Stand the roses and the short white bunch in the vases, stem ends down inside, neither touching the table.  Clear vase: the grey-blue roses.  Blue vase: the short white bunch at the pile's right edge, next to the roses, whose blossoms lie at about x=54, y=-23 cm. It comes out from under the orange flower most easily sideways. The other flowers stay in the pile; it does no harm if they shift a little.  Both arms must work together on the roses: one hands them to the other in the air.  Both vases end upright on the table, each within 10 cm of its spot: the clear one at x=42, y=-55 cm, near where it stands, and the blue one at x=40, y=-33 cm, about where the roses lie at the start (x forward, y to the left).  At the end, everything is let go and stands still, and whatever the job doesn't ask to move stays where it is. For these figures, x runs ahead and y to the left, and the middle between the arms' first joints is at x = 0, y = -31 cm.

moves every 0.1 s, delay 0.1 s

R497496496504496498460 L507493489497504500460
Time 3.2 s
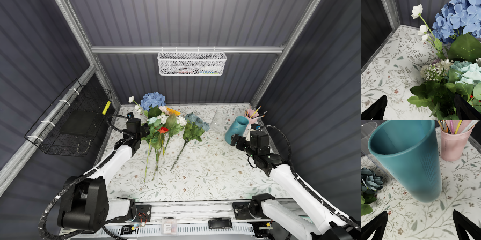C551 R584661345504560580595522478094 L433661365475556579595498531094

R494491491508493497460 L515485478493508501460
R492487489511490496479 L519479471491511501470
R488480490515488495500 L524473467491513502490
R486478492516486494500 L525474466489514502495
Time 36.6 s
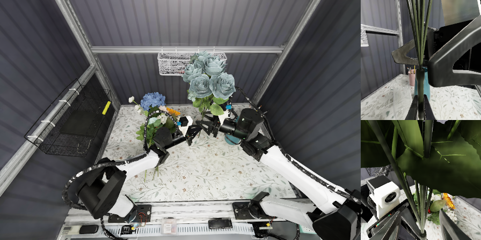C551 R518609340412506547548507588055 L526625341591484538539500408007

R503469499509501505500
R503469499509501505500
R503469499509501505500
R503469499509501505500
R503469499509501505500
R503469499509501505500
R503473499508501505500
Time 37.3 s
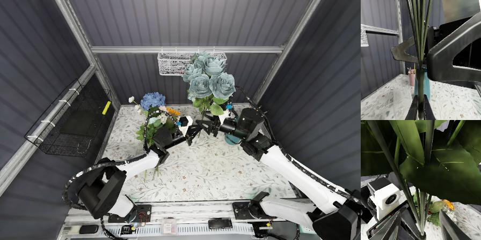C551 R518607340412504547548505588055 L526625341591484538539500408007

R503482498506501503500
R503491498503501502500
R503495498
R503496498
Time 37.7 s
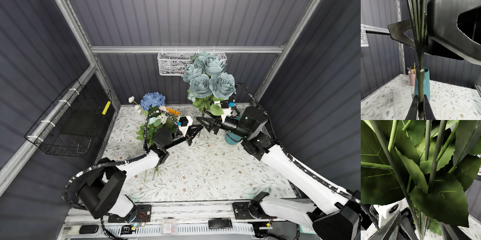C551 R518602340412499548548502588055 L526625341591484538539500408007

R503497498
R503497498
R503498498
R503498498
R503498498
R503498498
R503498498
R503498498
R503498498500501500460
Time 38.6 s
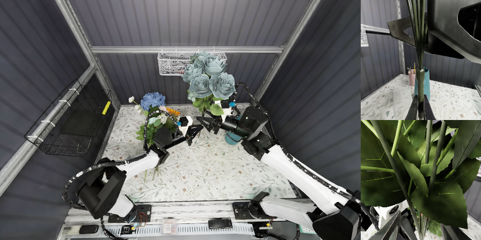C551 R518602340412498548548502588055 L526625341591484538539500408007

R502499499500501500460
R501501500499501500464
R499503499499499499481
R499503498499499499484
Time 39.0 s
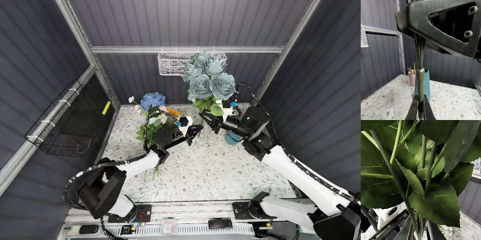C551 R519601341413497549549501587017 L526625341591484538538500408007

R499503498499499499484
R499503498499499499484
R499503498
R499503498
R499503498
R499503499
R499503499
R500503499
R500502499
R500503499
R500503499
R500503499
R500503499
R500503499
R499503499
R499503500
R499502500
R499502500
R499502500
R499502500
R499502500
R499502500
R499502500
R499502500
R499502500
R499502500
hold
L500500500500500500524
L500500500500500500524
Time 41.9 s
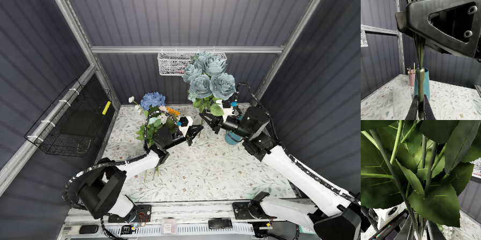C551 R519601340413498549549502587017 L526625341591484538538500408012

L500500500500500500518
R500495501
R500493501503501502490 L501500498
R500493501503501502490
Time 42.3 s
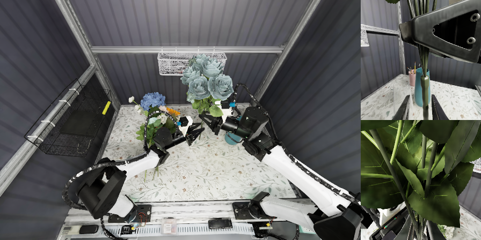C551 R519603340412501548548503588017 L526625341591484539539500408029

R501493501503501502490 L490503494497496506500
R501493502503501502490 L478506490494491512500
R509484511503506502490 L473507490493488515500
R517473519503511502490 L475506493495487515500
R522466526503515502490 L480516498494488515500
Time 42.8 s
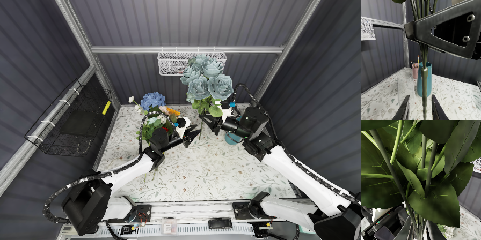C551 R519602340413501548548503587017 L520624338588493546546498411029

R527462531503519501490 L485529503492488517500
R530467534502521501490 L488531504492488517500
R529474534500520500490 L489526504494488516500
R532480537500521499490 L489521505495487516500
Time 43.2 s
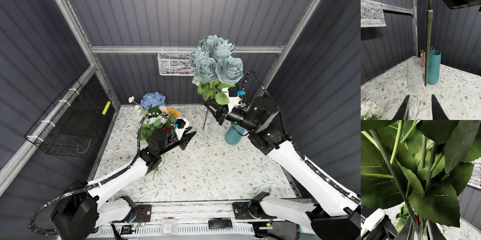C551 R525590347420498560560502580017 L516631339582510557557499418029

R534483538500522499490 L488516506496487515500
R533485536500521499490 L489509507498488513500
R535489537501521500490 L488505508499488512500
R537491538502521500490 L489504508499487512500
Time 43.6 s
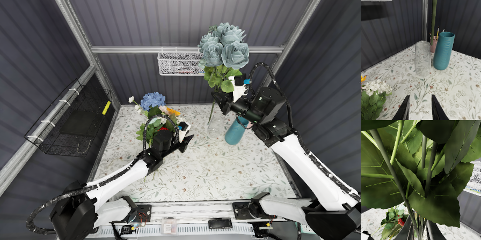C551 R533585357431500573573502569017 L513641341571527565567503426029

R537493538502520500490 L490504508499488512500
R537496538502521500490 L490506508498488513500
R538498538503521500490 L489511510497487514500
R535498533504520500490 L490513510497488513500
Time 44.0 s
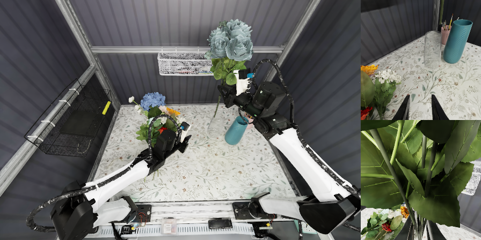C551 R542587368445502583583502555017 L509644342559538572575509434029

R534505531505520500490 L490514509496488514500
R532509528507521501490 L490513509496487513500
R530513526508520501490 L491510509497488512500
R524510520507516501490 L489513510496486514500
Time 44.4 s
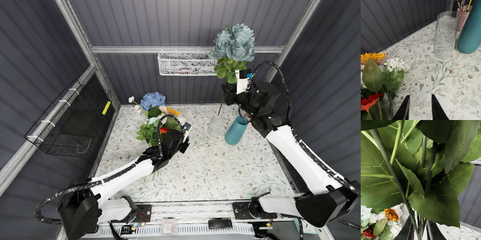C551 R549592376459504591591501541017 L507651344544549575580517443029

R518500514507511501490 L486517511494483516500
R514490508507508501490 L485519511494481517500
R512486505508506501490 L484521510493480518500
R511488504507505501490 L481523509493480519500
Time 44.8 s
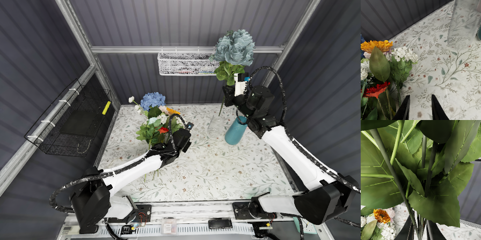C551 R552597379466505594594500534017 L504657347523559577584527454029

R510489504506505501490 L480523510493480519500
R510490504506505501490 L479523509493480519500
R510490504506505501490 L479522508493480520500
R510490504506504501490 L479522506493480520500
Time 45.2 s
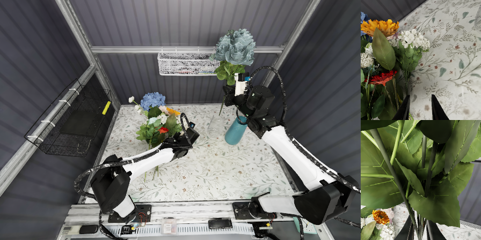C551 R553596379466504594594500534017 L500666351497567574585540467029

R509490504506504501490 L479522505493480520500
R509491504506504501490 L478521503493481520500
R509491503505504501490 L479518502494483518500
R508491503505504501490 L480513500494485516500
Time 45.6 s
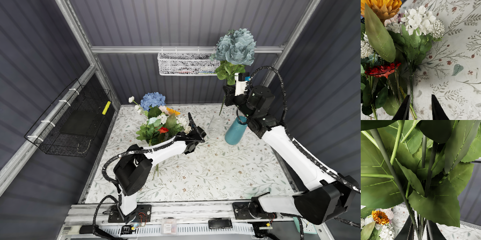C551 R553596379467503594594500533017 L496675354469570565581555479029

R509491503505504501490 L483506498496489512500
R509491503505504501490 L485503498497491511500
R508491503505504501490 L485503499498492510500
R509491503505504501490 L487505500497492510500
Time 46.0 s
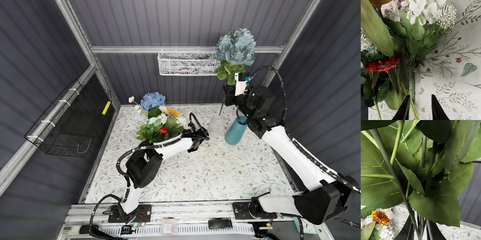C551 R553596379467503594594500533017 L494677355460569560579560484029

R509491503505504501490 L487506501497493510500
R509491503505504501490 L486506501497493511500
R509491503505504501490 L485505501497493511500
R509491503505504501490 L487502501497494509500
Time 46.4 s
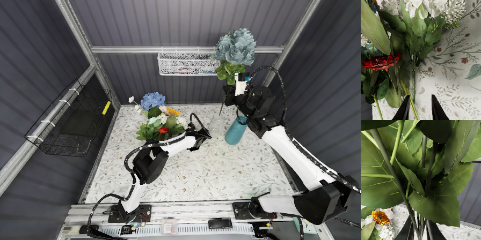C551 R553596379467503594594500533017 L493680355452568556576564487029

R507492503505504501490 L488500499498496507500
R505495502504503501490 L489497498499497506500
R503498501 L491496499499498505500
L492496499499498505500
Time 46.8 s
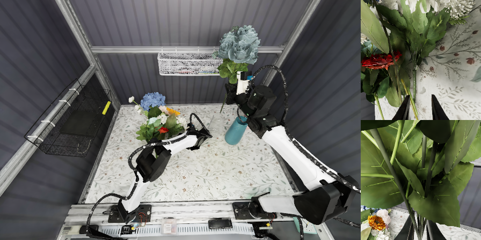C551 R555593380470499595595499530017 L492681355448567553574566489029

L492497500499499505500
L493497500499499505500
R500502501 L492498500499499505500
L492498500499499505500
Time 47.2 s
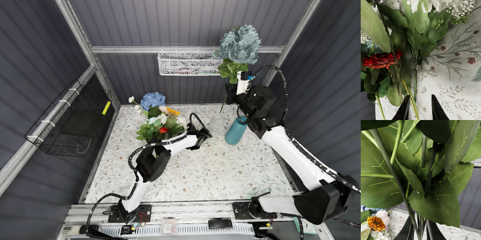C551 R555593380470498595595499530017 L492681355448567553574566489029

L493498500499499505500
L493498500499499505500
L493498500499499505500
L493498500499499505500
L493498500499499505500
L493499500499499504500
L494499500500499503500
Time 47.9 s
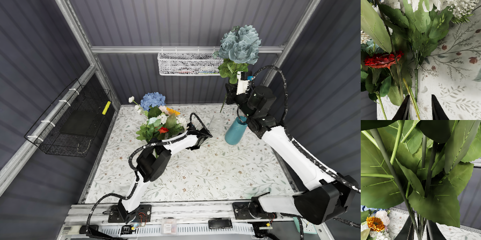C551 R555593380470498596596499530017 L492681355447567552573567489029

L494499500500499503500
L495499500500499503500
L495499500500500503500
L495499500499500503500
L495500500499500503500
L495499500499500503500
L495500500499500503500
L495499500499500503500
L495500500499500503500
L495500500499500503500
R501515500498501500490 L491504503499500504500
R501530500497502500490 L486509505500500505500
R501541500496504499490 L482514508500500505500
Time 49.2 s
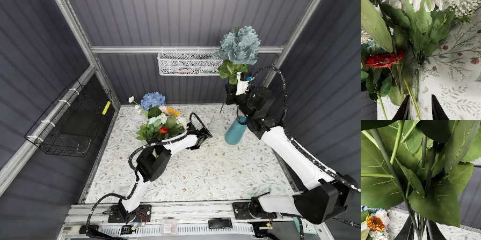C551 R555596380471499596596499529017 L491681356447566553573567490029

R502540499497504499490 L480517508499500506500
R502532498499505500490 L482516509500501505500
R500528498501504501490 L484515510500501505500
R498528498501504501490 L485516509500501505500
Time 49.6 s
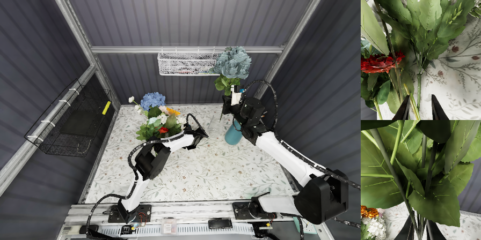C551 R556614381476508597597499525017 L486685358444565552572569491029

R499530500500505501490 L485516510500501505500
R499532501500505501490 L485516510500501505500
R499533501500505501490 L485517509499502505500
R499530500500504501490 L486515508499502504500
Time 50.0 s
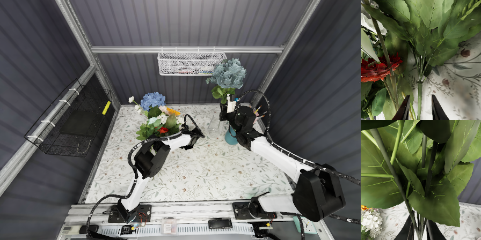C551 R557630380481513597598498520017 L482690361443563552570571492029

R499523500501504502490 L488513507499502503500
R499515500502503502490 L490510506499501503500
R499505501503502503490 L493507505499501503500
R498503500503501503490 L493508504499501503500
